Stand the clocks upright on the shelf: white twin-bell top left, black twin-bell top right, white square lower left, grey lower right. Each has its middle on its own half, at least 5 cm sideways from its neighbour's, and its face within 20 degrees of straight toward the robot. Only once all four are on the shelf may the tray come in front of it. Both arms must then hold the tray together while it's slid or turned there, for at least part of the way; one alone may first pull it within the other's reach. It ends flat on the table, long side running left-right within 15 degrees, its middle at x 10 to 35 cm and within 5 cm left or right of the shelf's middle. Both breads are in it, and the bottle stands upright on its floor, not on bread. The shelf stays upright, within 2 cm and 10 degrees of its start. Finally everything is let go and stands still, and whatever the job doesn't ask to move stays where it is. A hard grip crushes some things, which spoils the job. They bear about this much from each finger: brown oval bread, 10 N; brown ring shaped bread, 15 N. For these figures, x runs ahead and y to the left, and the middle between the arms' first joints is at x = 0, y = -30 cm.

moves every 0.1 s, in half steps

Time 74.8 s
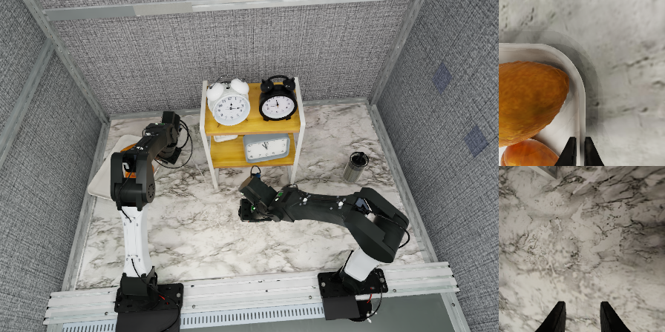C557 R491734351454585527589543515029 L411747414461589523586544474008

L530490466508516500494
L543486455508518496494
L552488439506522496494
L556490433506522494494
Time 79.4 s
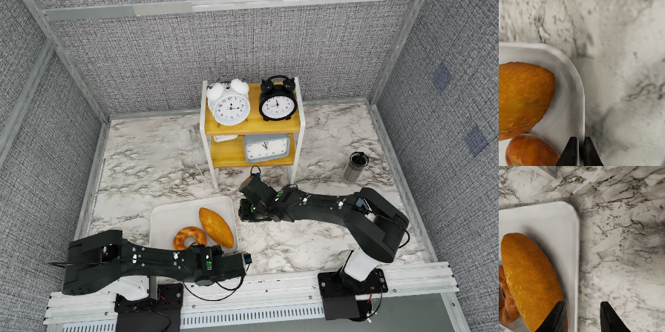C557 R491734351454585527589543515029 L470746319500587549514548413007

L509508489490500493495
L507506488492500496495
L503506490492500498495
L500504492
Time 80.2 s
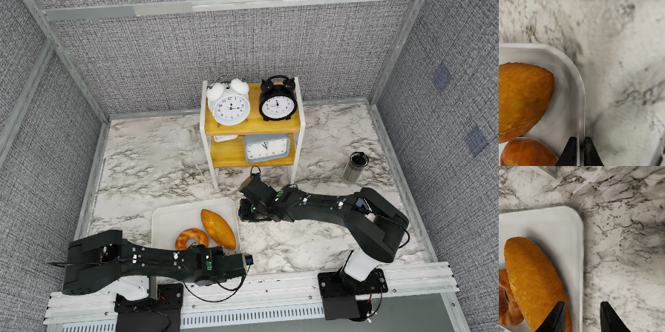C557 R491734351454585527589543515029 L471747318503589545515545412007

L494502500
L494502500
L494500500
L494500502
L494500502
L494500502
R483508509502500504500 L494500500
R469518520504500508500 L494500500
R460540524504500506500 L494500500
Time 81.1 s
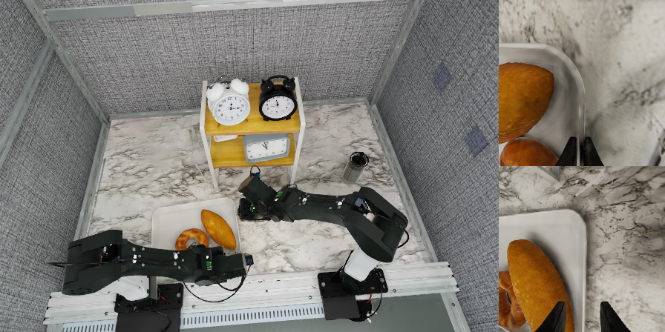C557 R490735352453584528588544516029 L472747318503589545515544412007

R458562524 L494500500
R463562522500500502500 L496500500
R465550520500502502500 L496500500
R467534520 L496500500
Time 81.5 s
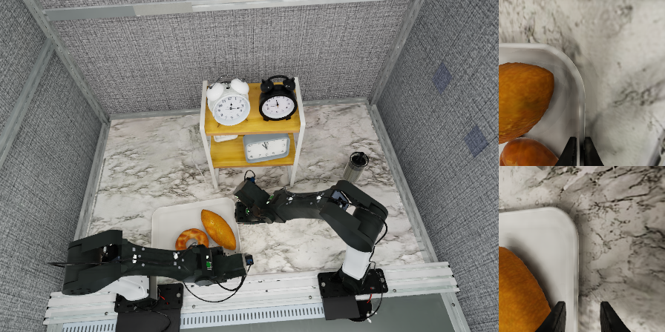C557 R487744353455586526589542515029 L472747318503589545515544412007

R467522520 L496500500
R469514518504502506492 L496500500
R473512514504502506492 L496500500
R479514511502502504489 L496500500
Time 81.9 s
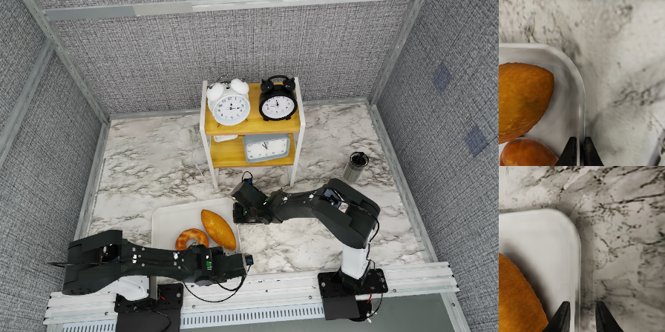C557 R485747354455585526589543516020 L472747318503589545515544411007

R481518509500502502493
R485516509
R487514509
R490512507500502500484 L496500502
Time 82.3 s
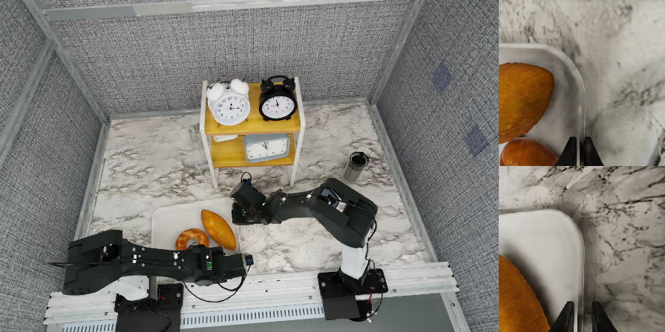C557 R483748354453585526588544516012 L472747317503589545515544411007

R492512507500502500484 L496500502
R497502510500504498493 L496498500
R497488510502502498493 L500496500
R502488508502502498493 L504496500
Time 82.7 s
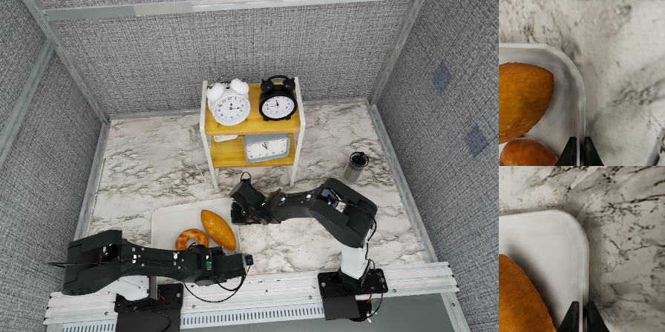C557 R483748354453584526588545515008 L472747317503589545515544411007

R507488508 L508496500
R522488505504504500493 L522496497502502500494
R538490500504504500493 L536496496
R564492494 L559496494504506500494
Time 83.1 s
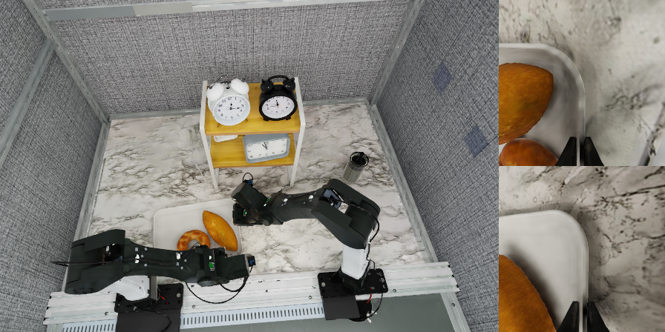C557 R484748353453585525588544514007 L473747316503590543515542411007

R583492491504504498493 L570496496504508502494
R597494494 L582494501506510502494
R605496494504500496493 L588494505508510504494
R608496499504498496493 L592494510510508507494
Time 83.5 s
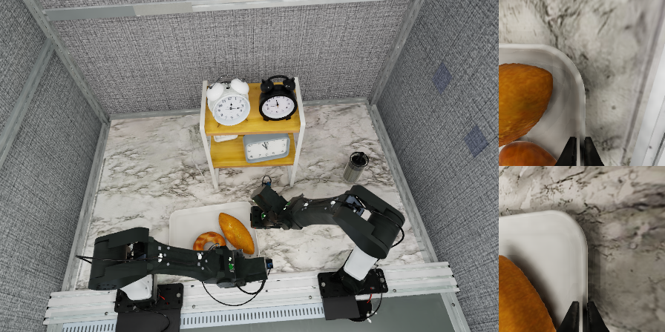C557 R501747350454585526589544511007 L488747314506592540513539409008

R610498499504494496493 L591494514512506507494
R610498503504494496493 L593494518513506509494
R610500505504492496493 L591494522515504509494
R602498510506494496493 L589494523515504509494
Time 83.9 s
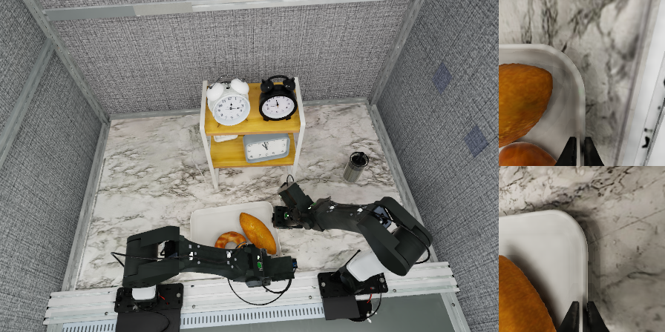C557 R518747351455585525589544510007 L506747314507592538513537408008

R595496514506496498493 L585494525518502507494
R577496517508498498493 L571494524518502507494
R565496520508500498493 L563496524518502505494
R545498519508502498493 L543498521518502505494
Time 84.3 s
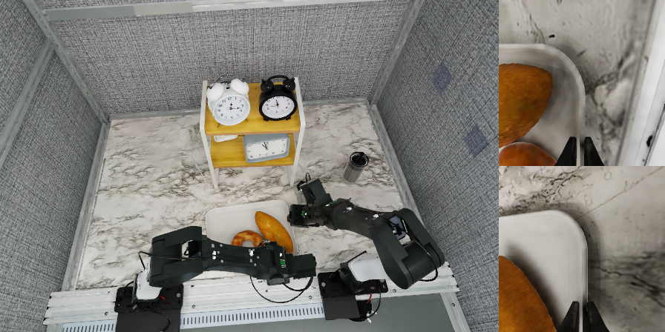C557 R529748352454585526589544510007 L517747315507592538513537408008

R533500518506502498493 L531502520518502505494
R521498515506504498493 L517502517518504505494
R515498513506504498493 L511500517518504503494
R511498513506504498493 L507500516518504503494
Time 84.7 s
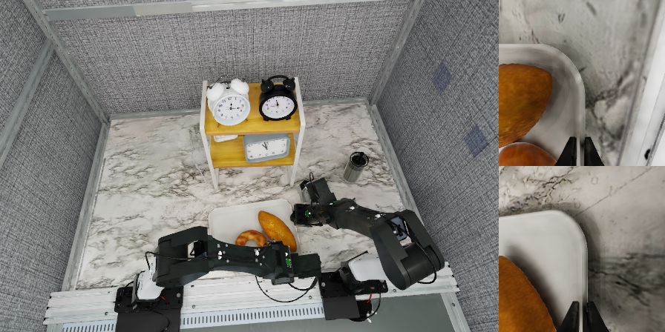C557 R532748352454585526589545511007 L520747316506592538514537408008

R511498513506504498493 L505500516518504503494
R511498513506504498493 L505500516518504505494
R511498513506504498493 L505500516518504505494
R509498513506504498493 L505498516518504505494
R507498510504504498493 L501496514516504503494
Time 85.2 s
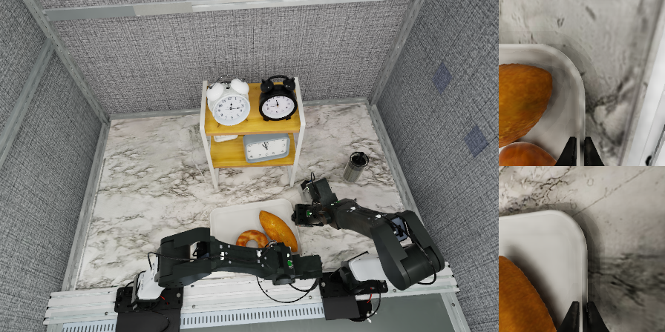C557 R533748353454585526589545512007 L521748316506591540513539409008

R503496510504504498493 L499494514514504503494
R503498510 L499494514510502503494
R503496510 L497494512508502502494
R502498508 L499494510506502502494
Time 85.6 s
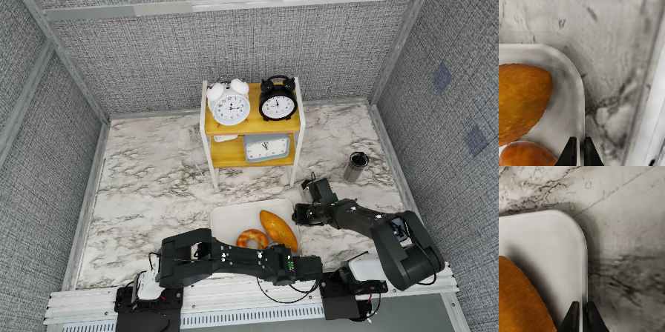C557 R533748353454585527589544511007 L521748316506590543512542410007

R502498506 L500494508
R502498506 L500494508
R500498504 L500494506
R500498504 L500494504
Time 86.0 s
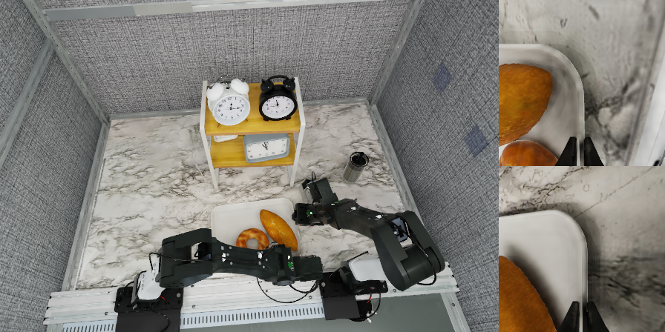C557 R534748353455585528589544511007 L521748317505590544511543410007

L500494504
L500496504
L500496502
L500496502
L502496502
L500496502
L502496502
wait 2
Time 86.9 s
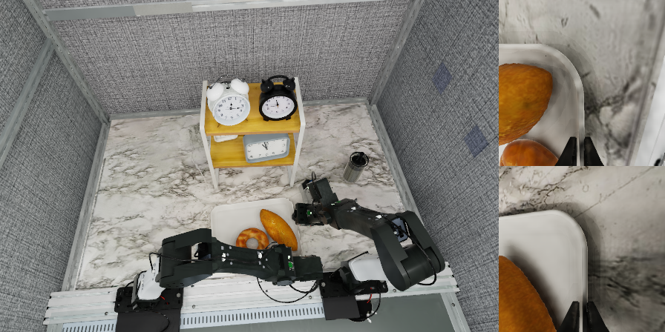C557 R534748353455585528589544510007 L521747317505590544510543410007

hold
hold
L502498502500498498515
L502498502500500498515
L502500500500500498513
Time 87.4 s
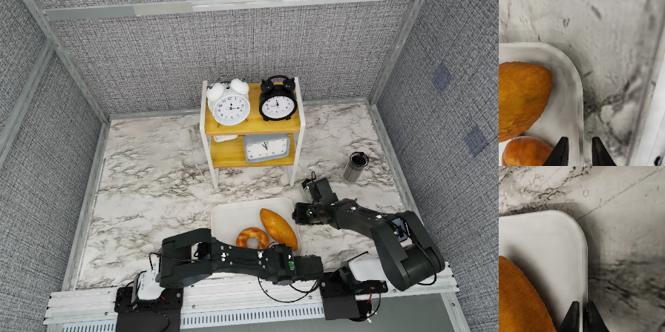C557 R534747354455585529589543511007 L521747317505590544510543410021

hold
L498504500
L498504500
L498504500
L486504499500498504500
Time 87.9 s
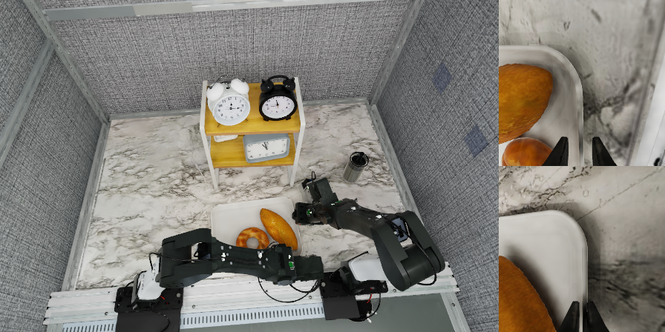C557 R534747354455585529589543511007 L521747317505590544510543411021

L476506499500496508500
L475482490500496508500
L475460482500496508500
L483432479502494500500
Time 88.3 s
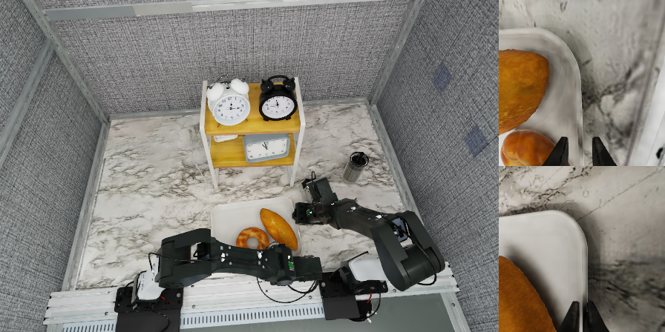C557 R534747354455585529589543511007 L518746316501590544509544410021

L500408474503494490500
L489400489507488482500
L468408504507482480500
L424424527511472483500
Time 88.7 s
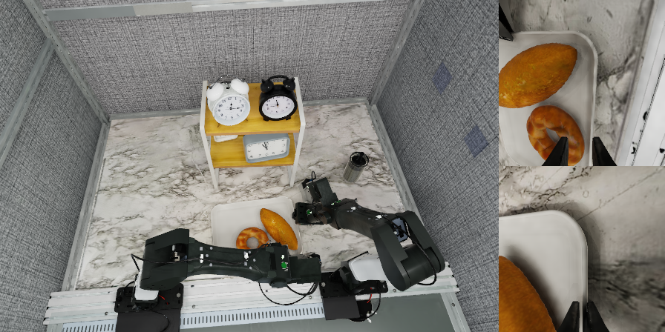C557 R534747354455585529589543511007 L517732314508588547516545412021

L389442539511468487500
L369452550513464489500
L366452558515460487500
L370452556515460485500
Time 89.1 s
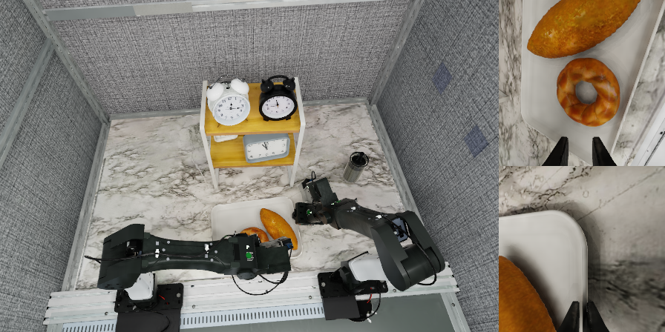C557 R534747354455585529589543511007 L499725320506585552530548418021

L375452550517462483500
L375456546517462481500
L375458542519462481500
L375462538519462479500
